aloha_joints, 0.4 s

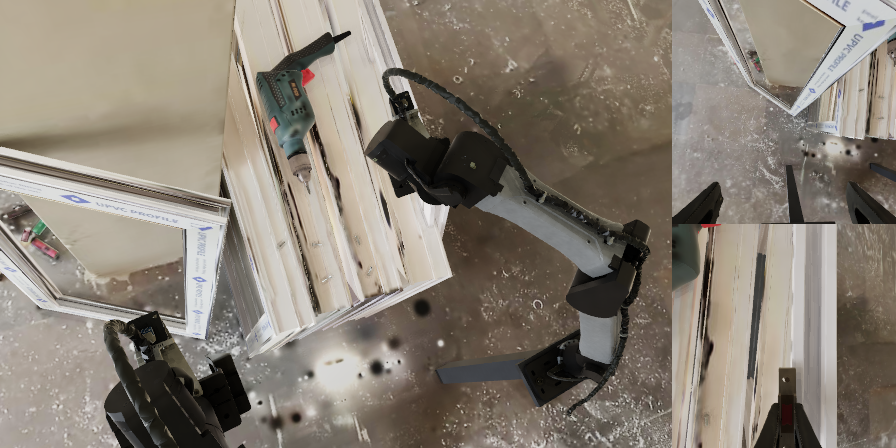R joints 34 128 127 -78 34 33, 440 -121 790, 45 -36 -82, -13 -93 34, 12. L joints 12 76 99 -84 6 11, 273 348 929, 50 -1 -87, -2 -100 0, 88. Camera 242 326 1622, 16 -31 -94, -44 -87 22
[0.206, 1.326, 1.723, -1.462, 0.111, 0.197, 0.94, 0.600, 2.232, 2.223, -1.363, 0.586, 0.580, 0.13]

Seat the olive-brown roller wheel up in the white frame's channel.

[0.213, 1.341, 1.724, -1.478, 0.095, 0.190, 0.94, 0.588, 2.194, 2.224, -1.386, 0.616, 0.570, 0.00]
